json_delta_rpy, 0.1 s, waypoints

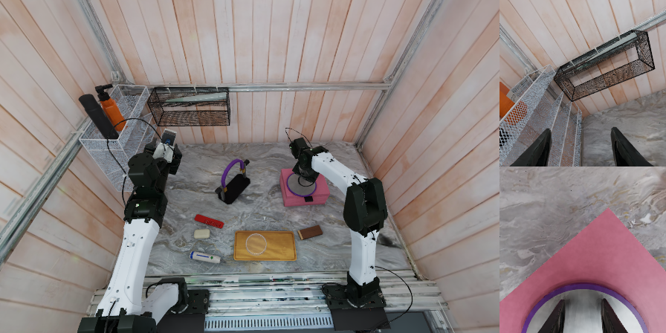R 461 -208 115, 37 -26 -89, -62 -79 -3, 34. L 381 318 406, 100 6 -7, 2 -89 -46, 57. Camera -115 59 895, 63 -1 -78, -3 -100 -1

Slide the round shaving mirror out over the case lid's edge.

{"right": {"position": {"x": -24.7, "y": 13.6, "z": -10.8}, "rotation": {"roll": 0.0, "pitch": 2.2, "yaw": 0.8}, "grip": 0.36}, "left": {"position": {"x": -3.3, "y": -34.8, "z": -44.8}, "rotation": {"roll": 13.4, "pitch": -2.1, "yaw": -5.2}, "grip": 0.61}}
